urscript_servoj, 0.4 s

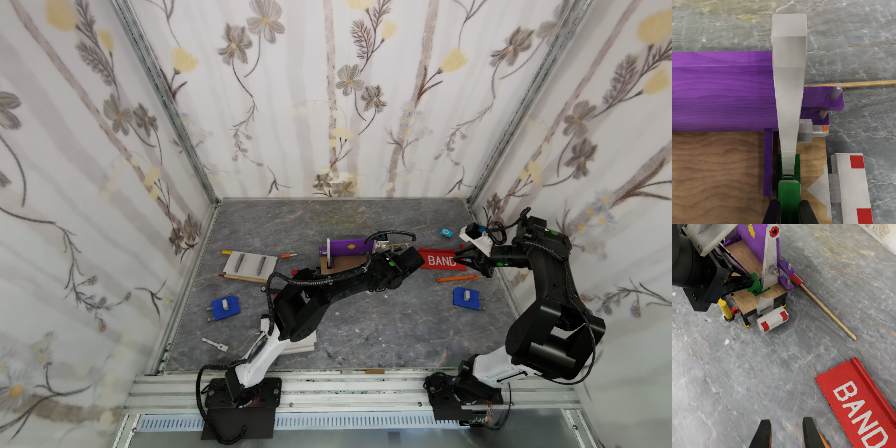R joints -26 87 77 -73 -49 -83, 308 -310 216, 38 66 -64, 87 -49 1, 18. L joints -59 131 109 -44 -39 -55, 361 -90 100, 70 5 -71, 6 -100 -1, 11. Camera -127 63 893, 64 -2 -77, -1 -100 1
servoj([-0.4539, 1.5265, 1.3446, -1.2759, -0.8635, -1.4568]) # right
rq_move(206) # right
servoj([-1.0277, 2.2787, 1.8970, -0.7767, -0.6742, -0.9520]) # left
rq_move(224) # left

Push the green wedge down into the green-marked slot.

rq_move(208) # right
servoj([-1.0279, 2.2862, 1.8950, -0.7699, -0.6713, -0.9564]) # left
rq_move(255) # left
